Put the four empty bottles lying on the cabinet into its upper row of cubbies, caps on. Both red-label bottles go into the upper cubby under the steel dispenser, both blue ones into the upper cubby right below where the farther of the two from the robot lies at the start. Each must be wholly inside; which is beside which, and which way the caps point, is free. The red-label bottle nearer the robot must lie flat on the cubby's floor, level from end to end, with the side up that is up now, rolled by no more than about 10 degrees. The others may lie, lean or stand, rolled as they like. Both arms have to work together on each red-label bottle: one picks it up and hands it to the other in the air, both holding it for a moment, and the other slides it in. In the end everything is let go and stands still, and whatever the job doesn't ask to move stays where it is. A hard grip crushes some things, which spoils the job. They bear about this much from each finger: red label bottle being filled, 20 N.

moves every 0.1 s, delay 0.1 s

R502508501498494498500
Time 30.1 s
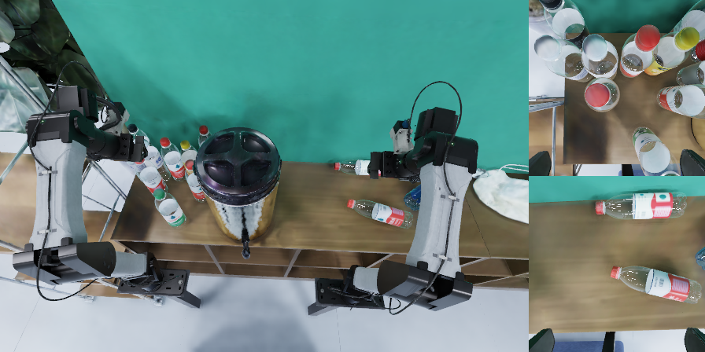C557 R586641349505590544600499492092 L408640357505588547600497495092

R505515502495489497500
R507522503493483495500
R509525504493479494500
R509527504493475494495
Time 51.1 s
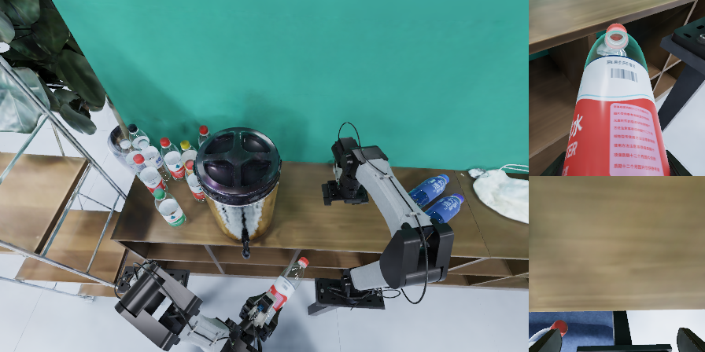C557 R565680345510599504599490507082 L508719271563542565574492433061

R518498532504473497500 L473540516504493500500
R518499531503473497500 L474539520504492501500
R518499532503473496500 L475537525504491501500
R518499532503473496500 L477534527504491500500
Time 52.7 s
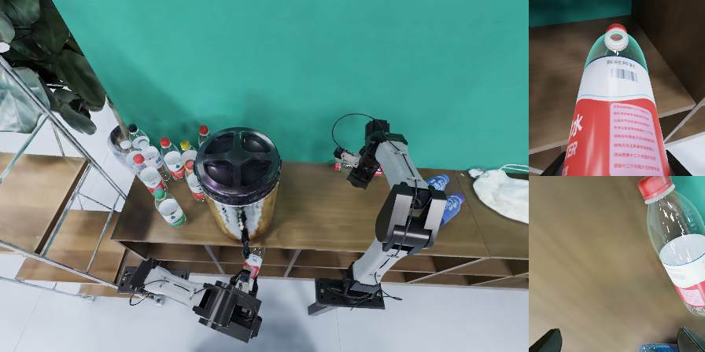C557 R589686374514596523552473581082 L488763303528543586595499470061

R515503530504473498500 L479527533506490500500
R515503529504473498500 L477526533506490501500
R509501523503479499500 L481516524506493502500
R508501522504481499500 L483514521506495502500
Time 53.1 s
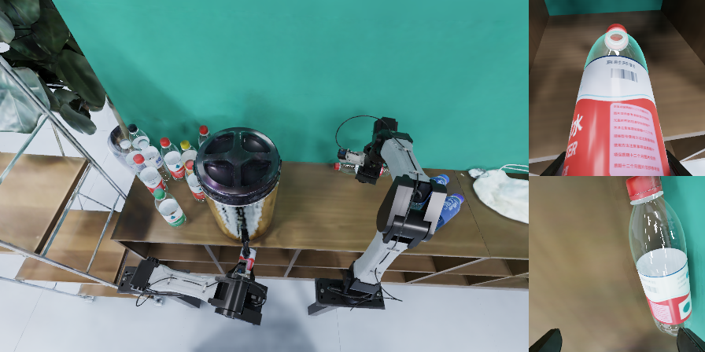C557 R594689380511596527532471590082 L483771312518542589598499481061

R508501522504482499500 L487513520506495501500
R510502522504483500500 L484515522506495503500
R507502518503487500500 L483510518506497505500
R505504518504488501500 L486508516506499505500
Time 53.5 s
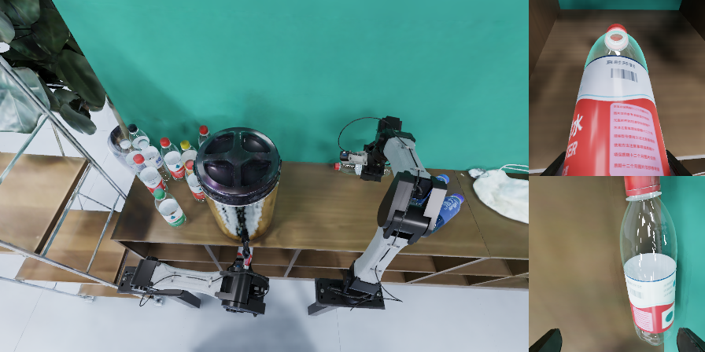C557 R596690383510595529521469593082 L482775316515542590599495486061

R504504519504490501500 L489506515506500505500
R504506518504491501500 L487506516506499507500
R504506516503492501500 L486505515506500508500
R504505515503492501500 L487505513505500507500
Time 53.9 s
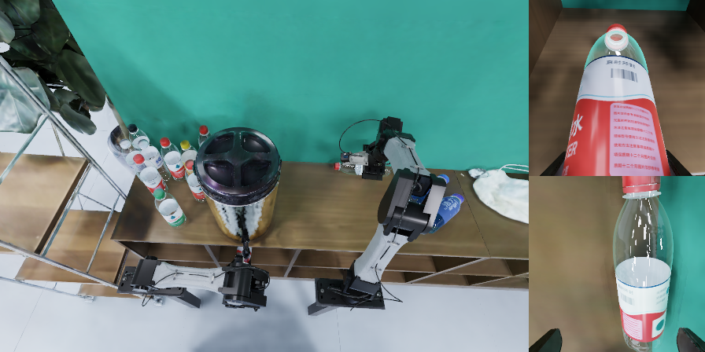C557 R598692386509595531513468594082 L482778320514541590599494488061

R504506514503493502500 L486505512505500507500
R504506515503493502500 L485506512505500507500
R503505514503494502500 L485505511505500507500
R502502513503495502500 L485504509505500508500
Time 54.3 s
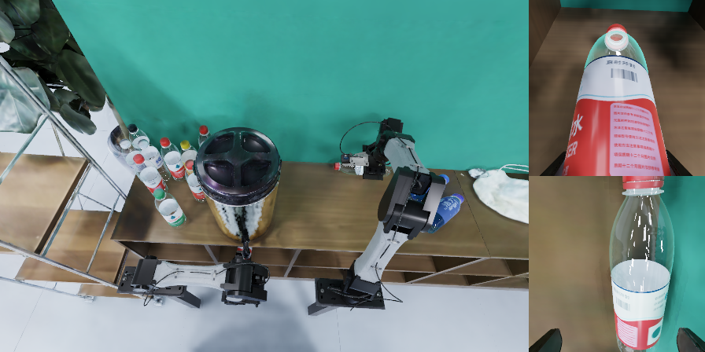C557 R599695387508594532508467594082 L482779323514540591599494488061

R502500512503496502500 L486502506505500507500
R501499511503497502500 L487502505505500506500
R501499511503497502500 L488501504505499505500
R501498511503497502500 L488501504504499505500
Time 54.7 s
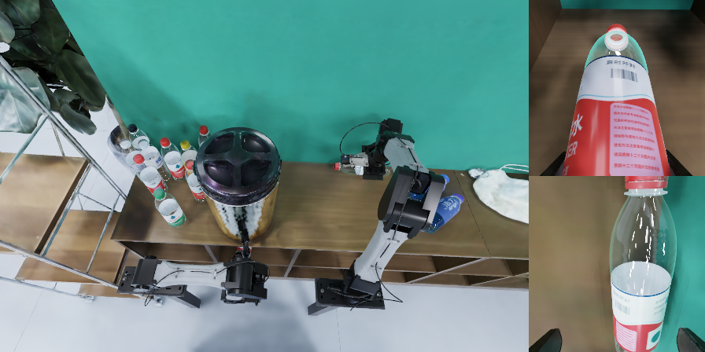C557 R599695387508594532507467594082 L482779323513540591599496487061

R501498511503497502500 L488501504504499504500
R501499508502498502500 L488501504504499504500
R500499505 L491500503503499503500
R500500503 L496499502
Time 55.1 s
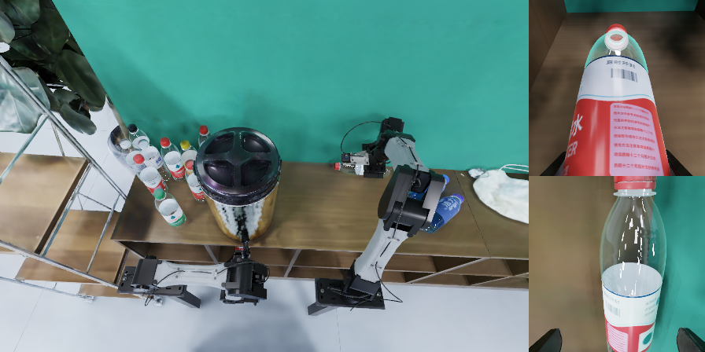C557 R599695390506594534506466594082 L479780324512538592599499488061

hold
hold
hold
hold
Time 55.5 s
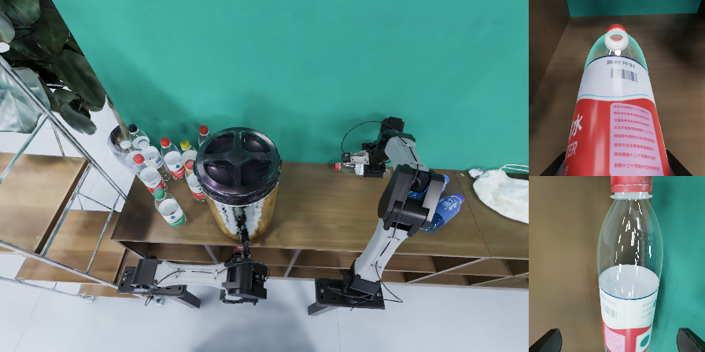C557 R599694390505594535505465594082 L478780324511537592599500488061

hold
L501500500499500500531
L501500500499500500531
L501500499499500500515
hold
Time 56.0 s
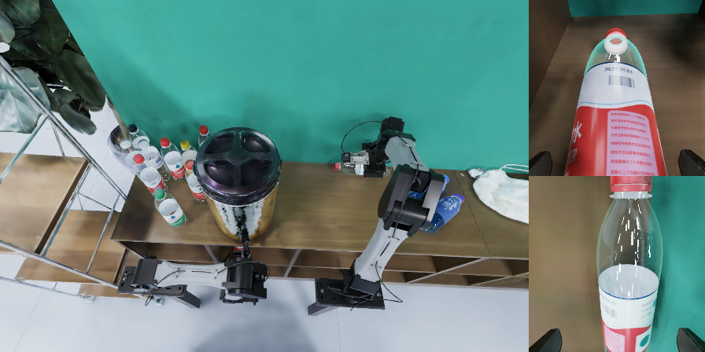C557 R599695390505594534505465594082 L478780324511537592599501488091

L502500499
L502500499
R501512505 L501501484499504499500
R502525511 L499501469498507500500
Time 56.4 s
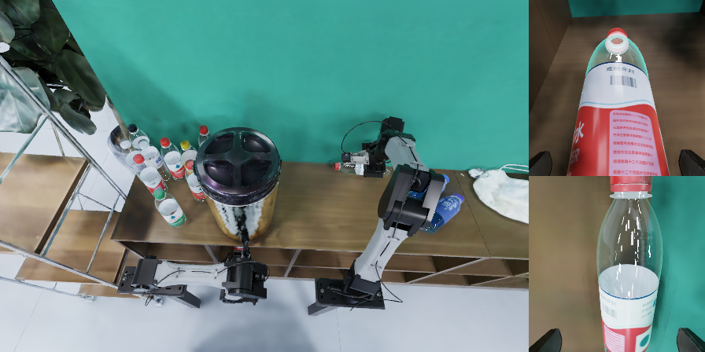C557 R599695391505594535505465593082 L478780324510537592599502488091

R501525508 L501501471498506497500
R499526501497501501500 L506500472497505493500
R498523500 L505501473496503493500
R497524496496501500500 L504501474496503493500
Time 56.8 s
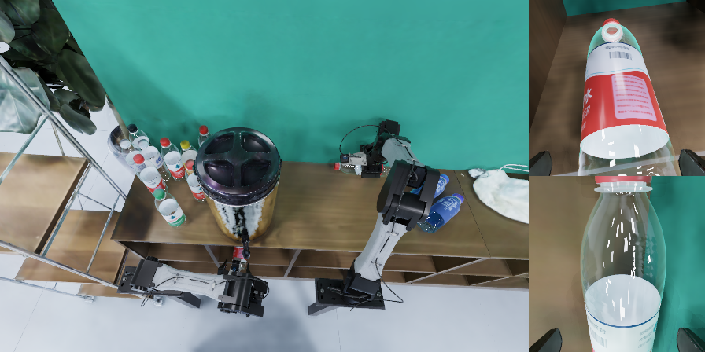C557 R600701395506593536505463593082 L475780316515537592598508481091

R495528489493501501500 L508501473495503491500
R495527485491501501500 L507501478495502492500
R495523484491501501500 L506501481495501494500
R495520484491501501500 L506501484495501495500
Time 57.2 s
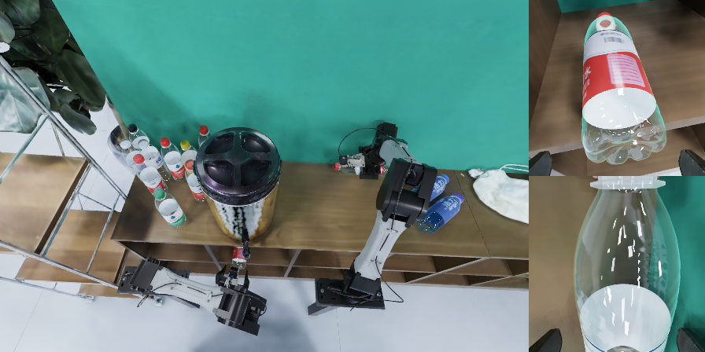C557 R601706395505594534505465594082 L475780310520537591597506476091

R495517484490500501500 L507501485495501495500
R496513487492500500492 L507501488496501496479
R497508492495500499492 L507500490496500496479
R498503496498500499495 L507500493497500497489
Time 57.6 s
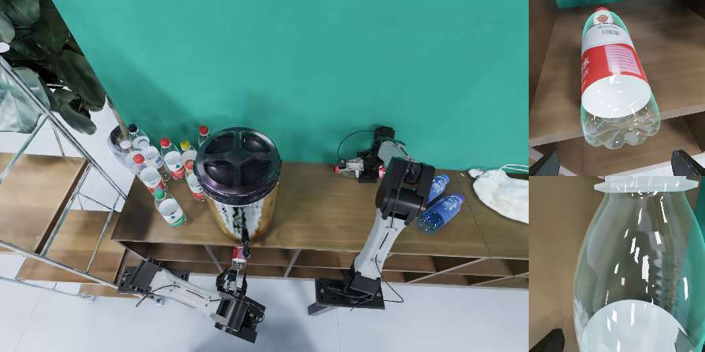C557 R600711392504596527506472596075 L475780307522538590597503475071

R498502496 L507500493497500497500
R498502496 L507500493497500498500
R498502496 L507500494497500498500
R498502496498500499493 L506499495498500498460
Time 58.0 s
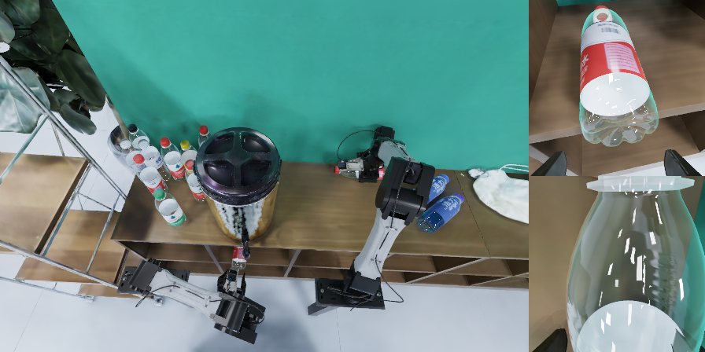C557 R600711392504596527506473596074 L475781306522539589597502475070

R498502496498501499493 L505499496498500498460
R499502496 L504499497499501499478
R498502497 L501499499500500500495
R497501497
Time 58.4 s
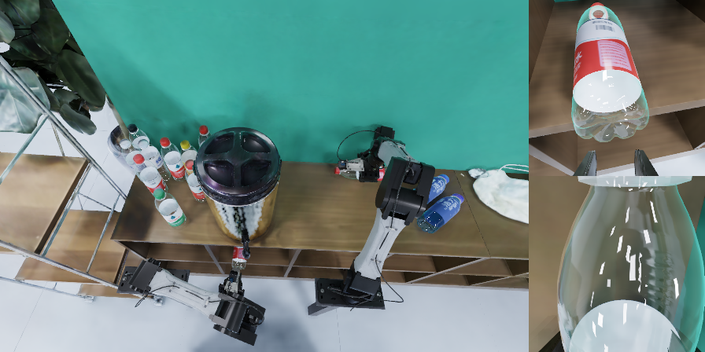C557 R601711391506596526506473596068 L476780305523540589597500475027

R497501498
R498501498
R499501498
R499501498500500501490 L501500509501499500500
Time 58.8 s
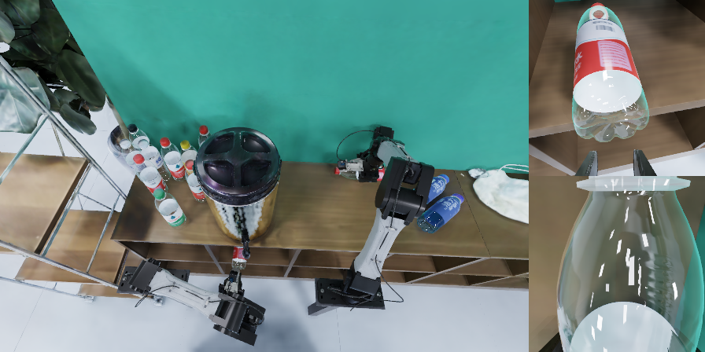C557 R600711391506596526506474596068 L476780306522540589597500475027

R499501499500500501490 L502500518503497499500
R500499500500500501495 L501499526505496501500
L497497533508495503500
R500487498 L495497535510496505500
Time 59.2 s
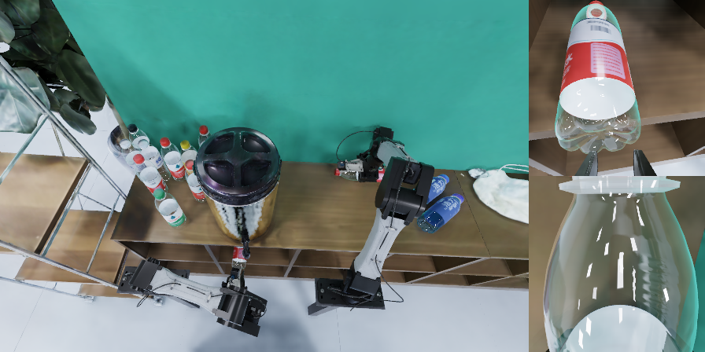C557 R600711391506597525506474596060 L480781309522540589598493479027

R500476497 L491498536511496507500
R500461496 L485499534511496510500
R502447502505499499500 L480502531510497513500
R504441509509499498500 L480503525509498512500
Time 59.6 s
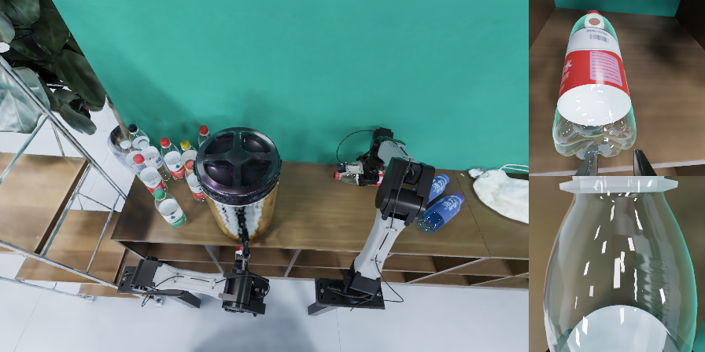C557 R598709384503599516507484598060 L484780319517535592598489486027

R505450514511499497500 L480503522508498512500
R504466513510499498500 L479503520508497512500
R503478509506499499500 L478504516507498511500
R503482508505499499500 L480504511506498509500
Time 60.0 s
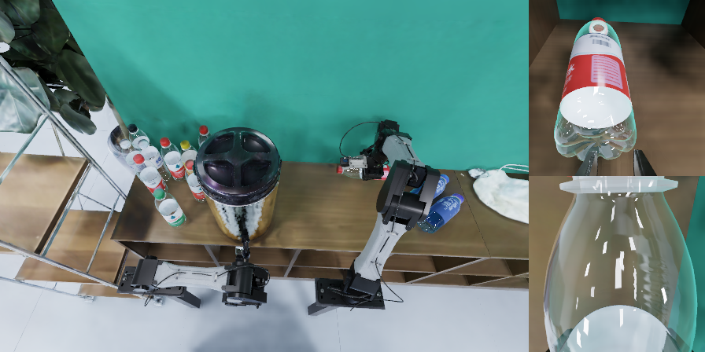C557 R599701386504598521507479598060 L483779324515532594599493487027

R503481509506499499500 L480502495502502509500
R503481510506499499500 L480500483499505508500
R503483508506499499500 L484494474496508504505
R502486506505499499500 L490488470493509500505
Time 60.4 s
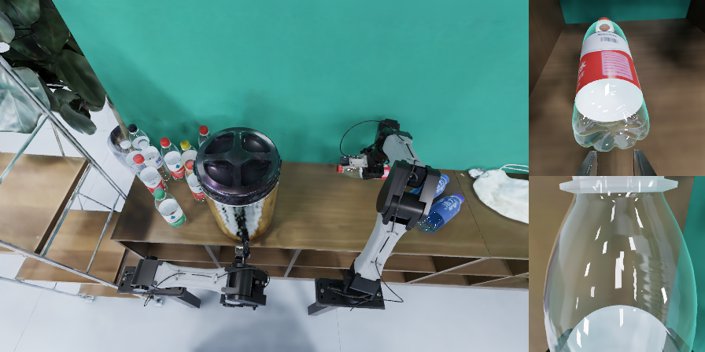C557 R599699387504597523507477597060 L478779320517533593598503481028

R502491503503499499500 L496490481494505498500
R502496503 L497489485495504498515
R502500501 L493488488496505500515
L490486488496506502507
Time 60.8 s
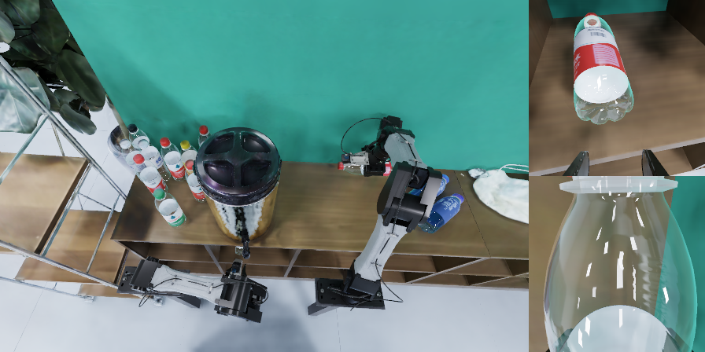C557 R599696388505597525505474597060 L479774313524538589597500474045

L493490491497504502500
L495492494497503502514
L496493495498503501514
L493492496499503502507
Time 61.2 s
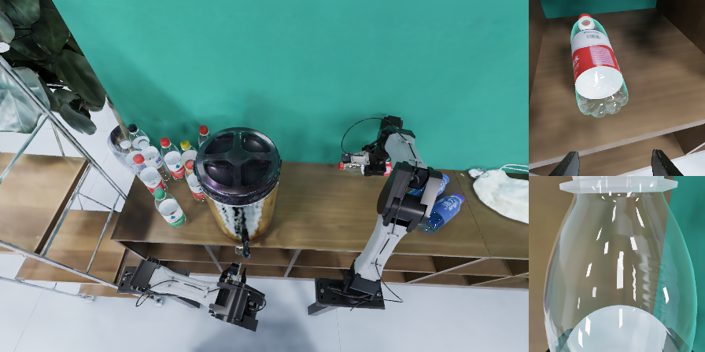C557 R599696388505596526505474596060 L478771309528541587595499469058

L494493496499503502500
L495492497499503502500
L495492497499503501500
L495493497499503502500
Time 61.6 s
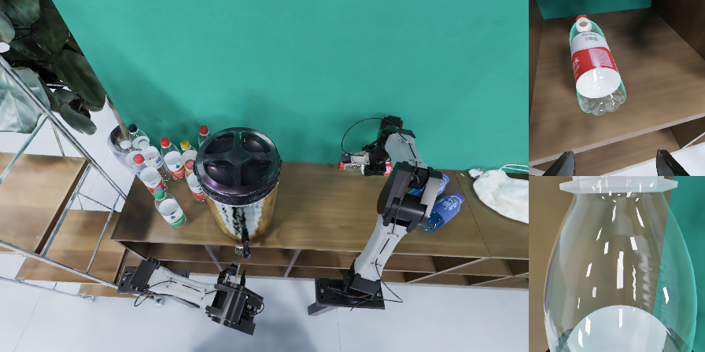C557 R599696388505596526505474596060 L478769308531542585594498467059

L495496498500502503500
L496498500
L496499501
L495500502
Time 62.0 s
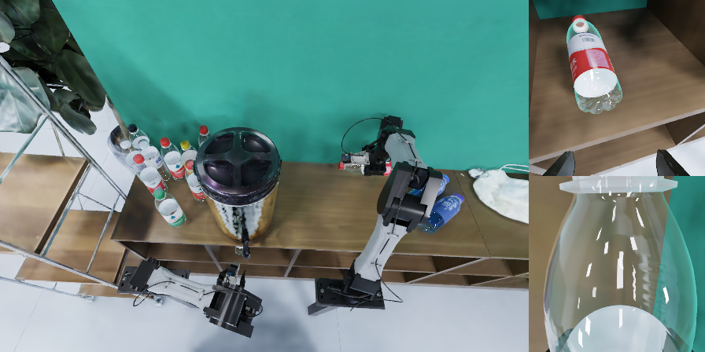C557 R599696388505596526505474596060 L478767307532543584594498465059

L495500502
L495499502
L495499502
L497500502
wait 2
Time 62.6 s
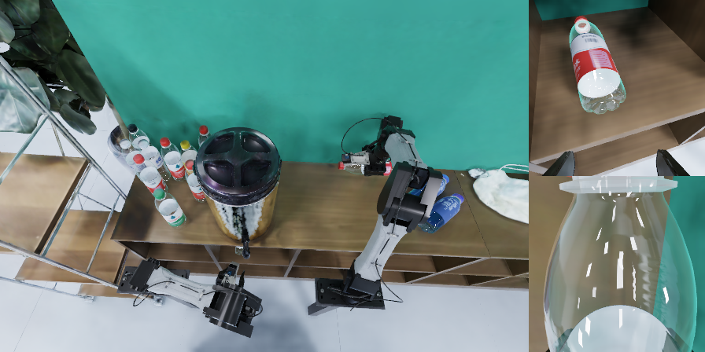C557 R599696388505596526505474596060 L477767307532543584594500465059

hold
R494500493499507501495 L506494496500501500500
R487498487498513503506 L513488492501502500500
R480496480497521504500 L521483488501504499507
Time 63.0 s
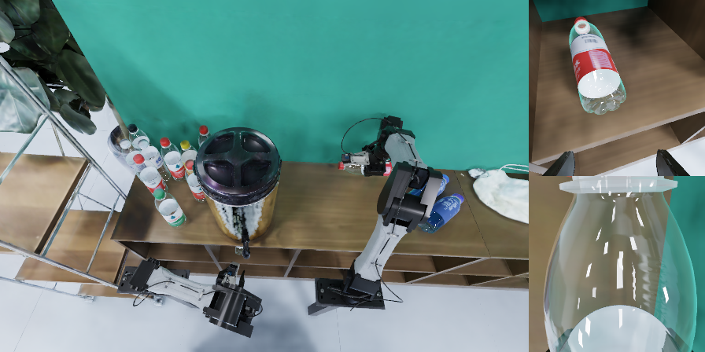C557 R599697387505597525510475596060 L477766307531543584593502464059

R476492477497525503500 L526481485501504498507
R474492474497528503500 L527479484502505499506
R475493473497530503500 L528477483502505499500
R476495471497531503500 L532475481502505498500
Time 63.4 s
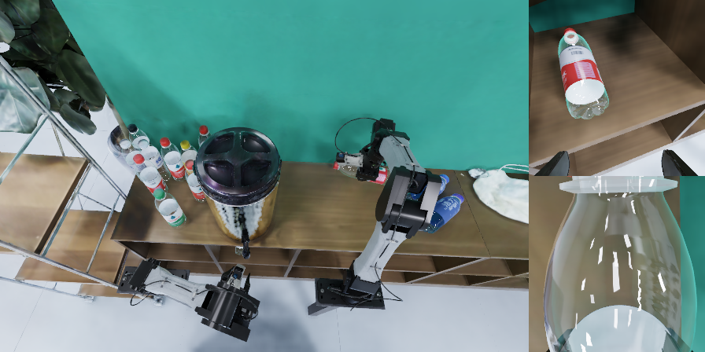C557 R592694381506597521529478593060 L482761303534543583592504460067

R476496471497531503500 L533473481502505497500
R476496470497531503500 L532472482502505496500
R477496470497532503500 L530471483502505497500
R477496470497532503500 L529469483503504497506
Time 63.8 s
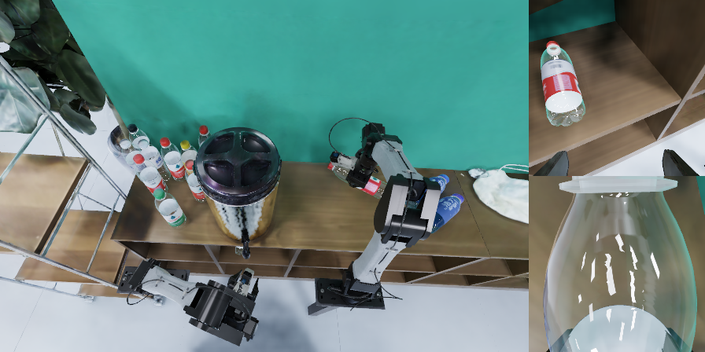C557 R584693373508598516554482582060 L491753298539543581589504455067

R477497470498532503500 L529468483503504497506
R477498469498532502500 L529466483502504496505
R477498468498532502500 L527464484502504496500
R478498469498532502500 L526463485503504496500
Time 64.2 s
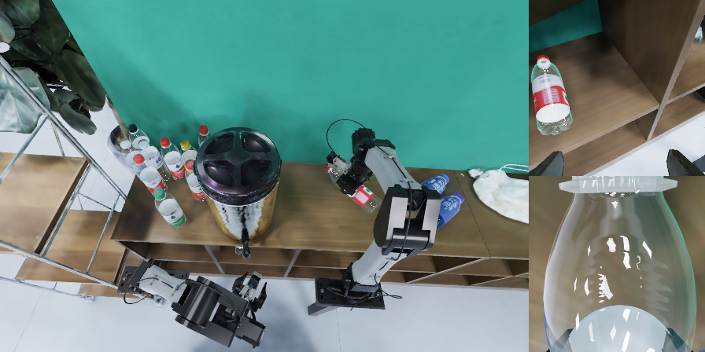C557 R575691363508599511578487561060 L498743293542543580587506451075

R479498469498532502500 L526462485503504495500
R479499469498532502500 L524461486502503495500
R479499468497532502500 L523459486502503496500
R479499468497532502500 L523458486502503495505
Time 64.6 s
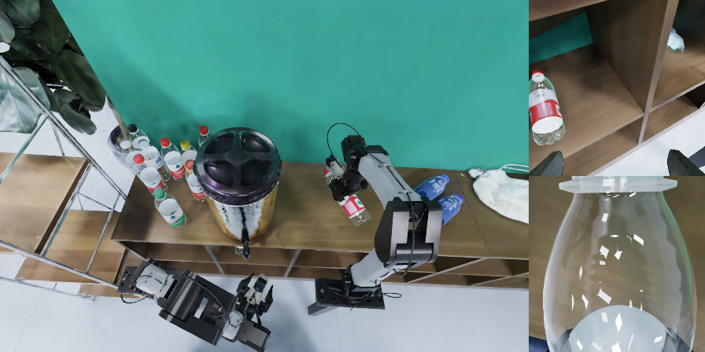C557 R568690353508599506592490537060 L503733289545542579585506448075

R479500468498532502500 L523458486501503494505
R478500467498532502500 L521458488501503495505
R478501466498532502500 L521457488502503495500
R478501466498532503500 L520456488501503495500
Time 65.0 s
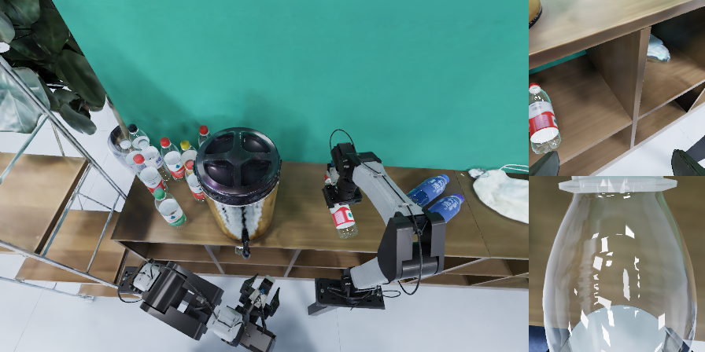C557 R562689344508600503599492510060 L507721287548541577583505445081

R478501466497532503500 L520456488501503495500
R479501466497533503500 L519455488501503495500
R479501466497533503500 L519455488501503495500
R480501466497533503500 L518455488501503495506
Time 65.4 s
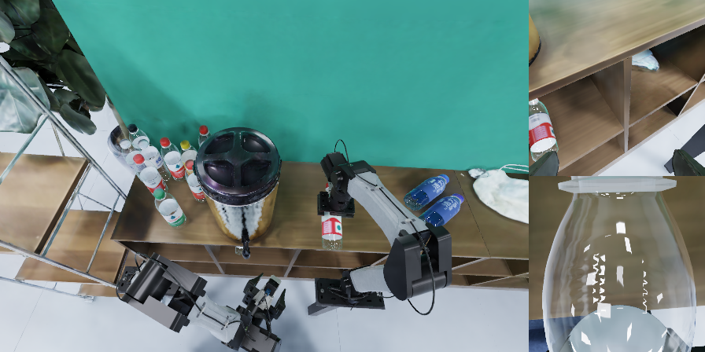C557 R556689335505600500599495485060 L510711284551541576582505443081

R481501467497533503500 L518454489501503495506
R483502468496531503500 L517456489501503495505
R485503470496528502500 L515459490500503495500
R488504473496524501500 L513465491500503495500
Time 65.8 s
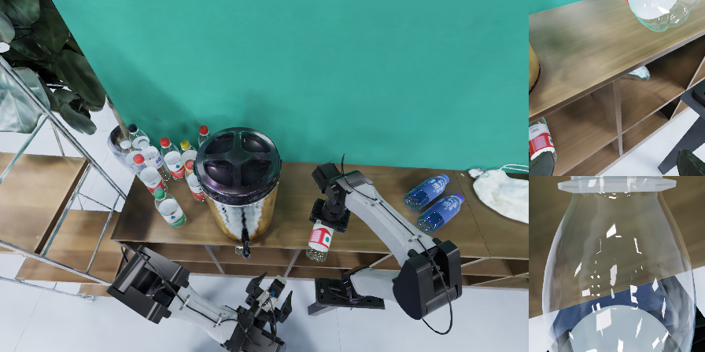C557 R549688325500600498590499456060 L514699282554540574580504440088

R490505477496519500500 L514471495500502496500
R493506481496515499500 L514476498500502497500
R495507484497511499500 L514479499500501497500
R497507485497508499500 L513480500500501497500
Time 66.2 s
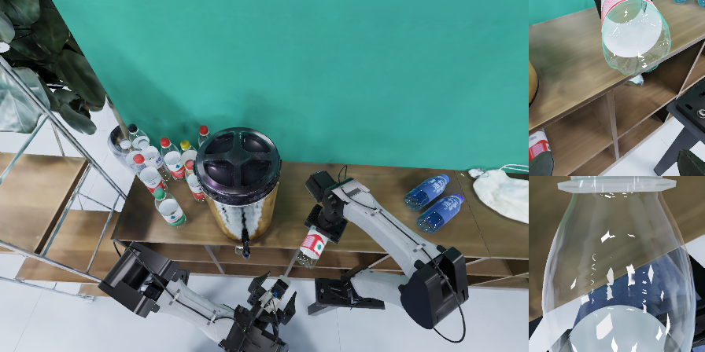C557 R546689319498600497583499444060 L515693281556539573578505437088

R497506486497507499500 L514481501499500496500
R497506488498506499500 L514481502498500495500
R497506488498505498500 L515481502498500495500
R498505490498504498500 L514481502498500496500
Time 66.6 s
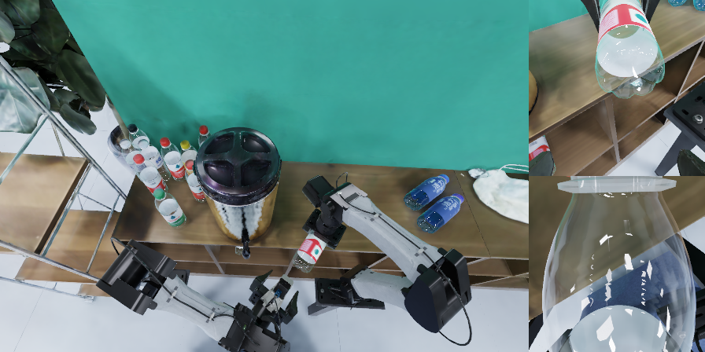C557 R545690316498600495580499440060 L517691282557538572577505436088

R499504493498503498500 L512484501498500496500
R501504495499503499500 L511486500498500496500
R501504495 L510488499498500496500
R501504496 L509489499497499496500
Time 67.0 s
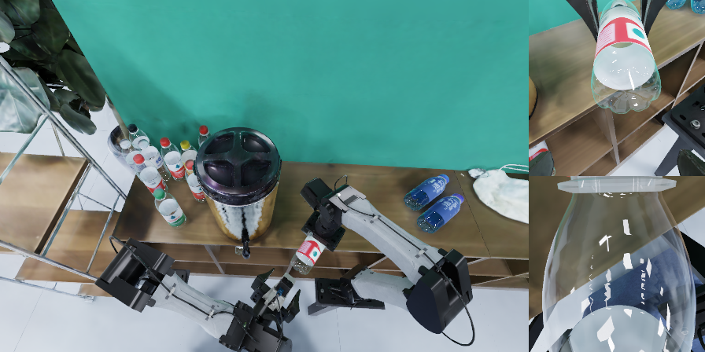C557 R545691315498600495579499438060 L518690282558538572577506436088

R501503497 L509489499497499495500
R501503498 L509488499497499495500
R501502498 L507491500498499496500
R501502499 L505494500498499497500
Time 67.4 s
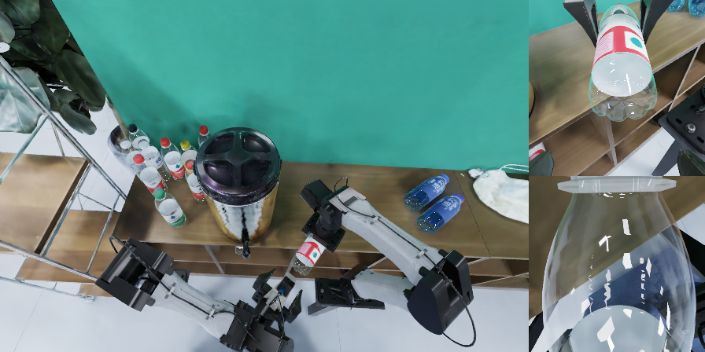C557 R545691314498600494578498437060 L519688282558538572577503436088

L502497500
hold
hold
hold
L507503507
